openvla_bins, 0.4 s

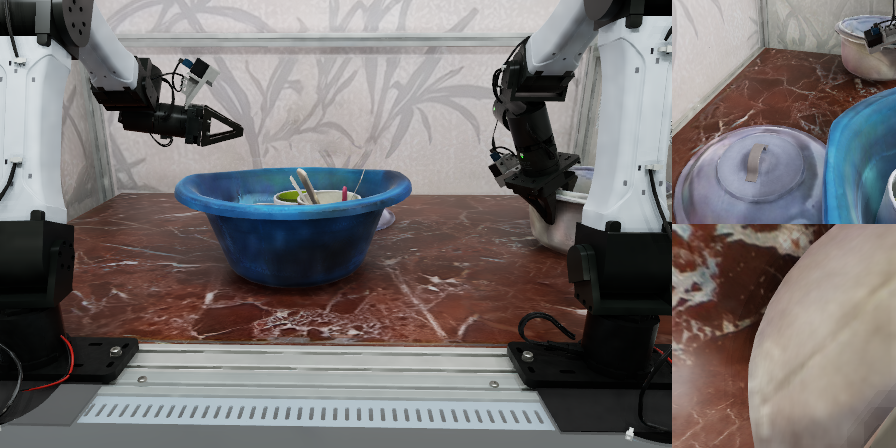R 362 -17 799, 41 81 41, 82 -53 22, 21. L -186 -176 895, 95 9 28, 25 29 -92, 46. Camera 303, 0 -95 -31

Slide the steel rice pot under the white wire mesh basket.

128 129 128 128 128 128 0 128 128 128 128 128 128 128
